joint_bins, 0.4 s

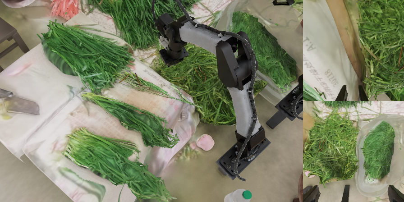R joints -13 78 99 -84 -5 -12, 277 -224 308, 46 -2 -89, 0 -100 2, 93. L joints -4 125 101 -60 1 11, 444 137 51, 11 -2 -99, -27 -96 -1, 18. Camera 18 606 941, 35 -29 -89, -65 -76 0

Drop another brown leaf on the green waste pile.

128 128 128 128 128 128 255 155 139 155 114 133 157 51
